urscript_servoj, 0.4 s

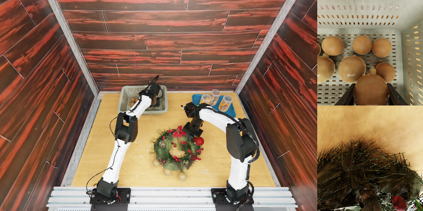R joints 25 113 85 -67 -14 63, 296 -122 67, -18 17 -97, -62 -79 -3, 0. L joints -22 148 135 -47 -11 -21, 580 107 59, 52 0 -86, 3 -100 2, 48. Camera -126 55 892, 64 1 -77, 0 -100 -1
servoj([0.4435, 1.9677, 1.4802, -1.1640, -0.2361, 1.0964]) # right
rq_move(255) # right
servoj([-0.3920, 2.5810, 2.3510, -0.8287, -0.1940, -0.3655]) # left
rq_move(124) # left

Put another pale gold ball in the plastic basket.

servoj([0.4449, 2.0153, 1.4310, -1.0959, -0.1961, 1.0936]) # right
rq_move(253) # right
servoj([-0.3930, 2.5848, 2.3519, -0.8398, -0.1976, -0.3665]) # left
rq_move(140) # left
